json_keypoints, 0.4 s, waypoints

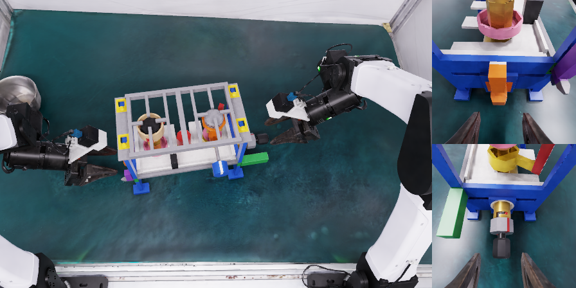R 337 -148 79, -13 75 -64, 99 16 -1, 48. L 272 221 51, 12 -85 -51, -99 -16 2, 44. Camera -14 21 724, 44 -5 -90, -2 -100 5
{"right": {"points": [353.4, -238.2, 155.9, 304.0, -153.2, 79.1, 370.9, -142.2, 78.2]}, "left": {"points": [257.2, 322.7, 112.8, 240.4, 215.8, 51.7, 303.8, 225.8, 50.5]}}

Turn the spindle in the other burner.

{"right": {"points": [303.6, -208.9, 259.6, 279.0, -134.1, 162.7, 346.1, -127.0, 175.5]}, "left": {"points": [257.2, 322.6, 112.8, 240.0, 215.6, 51.9, 304.3, 225.8, 50.8]}}
